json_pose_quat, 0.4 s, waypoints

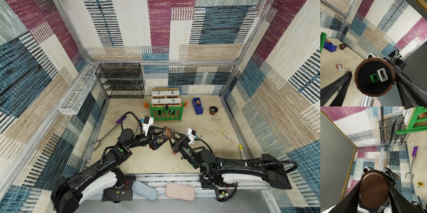R 166 -15 317, 71 66 25, 10 26 -96, 53. L 167 18 318, 21 -98 7, -80 -13 59, 93. Camera -124 30 897, 64 1 -77, -1 -100 -2
{"right": {"position": [0.166, -0.015, 0.317], "rotation": [0.743, -0.544, 0.280, -0.271], "gripper": 0.053}, "left": {"position": [0.167, 0.018, 0.318], "rotation": [0.615, 0.638, -0.243, 0.395], "gripper": 0.093}}

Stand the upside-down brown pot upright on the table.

{"right": {"rotation": [0.744, -0.543, 0.279, -0.271], "gripper": 0.012}, "left": {"position": [0.169, 0.022, 0.326], "rotation": [0.613, 0.633, -0.246, 0.404]}}
